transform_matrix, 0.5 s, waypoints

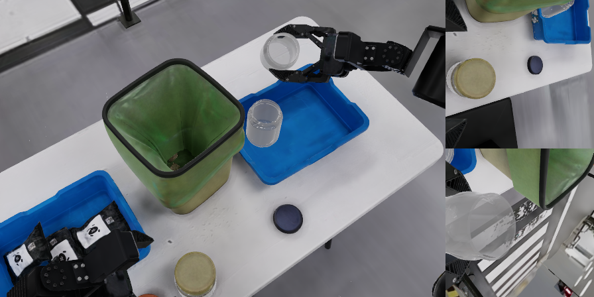R 616 -211 256, 78 51 -36, 61 -54 57, 71. L 368 209 179, -10 -68 -73, -99 15 0, 108. Camera 168 220 953, 40 -26 -88, -55 -83 0
right matrix: -0.097 0.615 0.783 0.616 0.666 -0.544 0.510 -0.211 0.740 0.571 -0.357 0.256; gripper: 0.071
left matrix: -0.114 -0.988 -0.101 0.368 -0.721 0.153 -0.676 0.209 0.684 -0.005 -0.730 0.179; gripper: 0.108

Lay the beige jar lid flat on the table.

right matrix: 0.371 0.623 0.689 0.574 0.314 -0.782 0.538 -0.271 0.874 0.017 -0.486 0.152; gripper: 0.030
left matrix: -0.118 -0.987 -0.111 0.362 -0.733 0.162 -0.661 0.211 0.670 0.003 -0.742 0.169
